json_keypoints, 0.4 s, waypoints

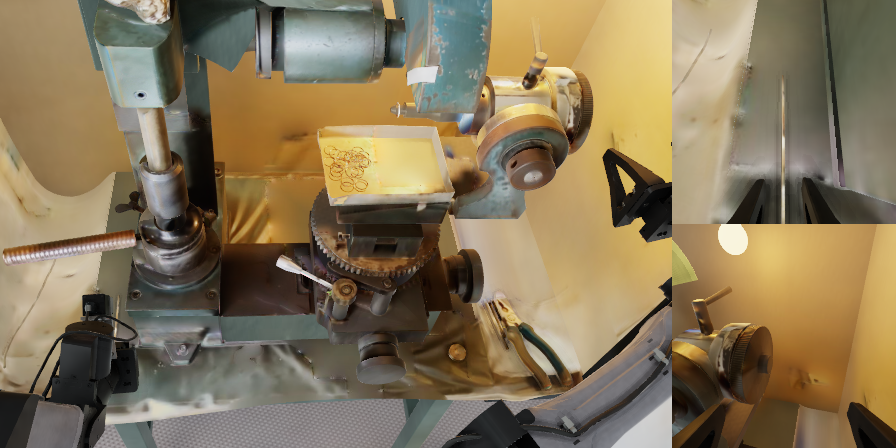R 292 -435 480, 98 22 0, 22 -98 -2, 91. L 307 207 14, 74 1 -67, 3 -100 2, 29. Camera -122 -8 907, 59 -14 -79, -9 -99 11
{"right": {"points": [175.4, -461.7, 479.6, 280.2, -381.1, 480.7, 304.7, -489.2, 478.8]}, "left": {"points": [218.7, 205.8, 95.1, 308.0, 182.9, 14.6, 306.4, 231.4, 13.7]}}

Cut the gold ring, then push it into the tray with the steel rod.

{"right": {"points": [175.5, -461.7, 479.5, 280.1, -380.6, 480.6, 304.9, -489.7, 478.7]}, "left": {"points": [218.3, 206.2, 85.9, 303.3, 187.6, 0.8, 301.9, 228.4, 0.3]}}
